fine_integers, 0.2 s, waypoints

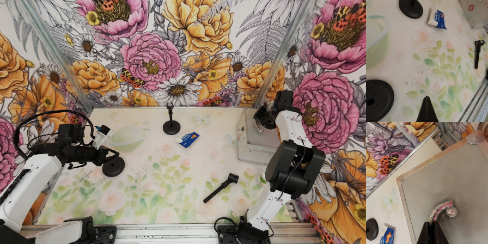R 472 -451 189, 61 3 -79, -49 -77 -41, 11. L 269 221 193, 36 -62 -70, -53 -75 39, 0. Camera -68 -61 797, 65 -1 -76, -1 -100 0
47173,-45140,18869,-26035,9288,-8720,1090,26936,22149,19251,24014,-5643,7197,0

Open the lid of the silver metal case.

47514,-45037,20758,-25952,9031,-9384,0,26939,22151,19264,24011,-5652,7207,0
